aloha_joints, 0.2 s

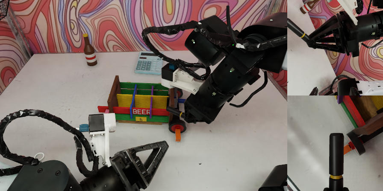R joints 40 64 56 -61 -5 -12, 177 -138 143, 21 29 -94, 79 -61 -1, 13. L joints -99 85 19 69 -47 -54, 66 -50 180, 61 -79 2, -45 -33 83, 35. Camera -127 -34 495, 74 2 -68, 0 -100 -3
[-1.736, 1.483, 0.328, 1.205, -0.819, -0.940, 0.36, 0.698, 1.124, 0.971, -1.056, -0.086, -0.207, 0.14]

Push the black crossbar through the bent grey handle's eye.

[-1.573, 1.414, 0.350, 1.068, -0.584, -0.691, 0.38, 0.715, 1.088, 1.060, -1.112, 0.031, 0.073, 0.00]
